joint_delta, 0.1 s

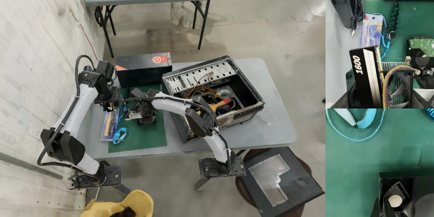R joints 52 126 103 -54 -9 -40, 268 83 55, 0 27 -96, 100 6 2, 3. L joints -19 91 92 -76 -6 -20, 319 223 218, 30 2 -95, 5 -100 -1, 75. Camera -187 -2 979, 50 -3 -87, -7 -100 -1

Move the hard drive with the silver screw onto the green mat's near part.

R551474447526517560497 L500500500500500500493
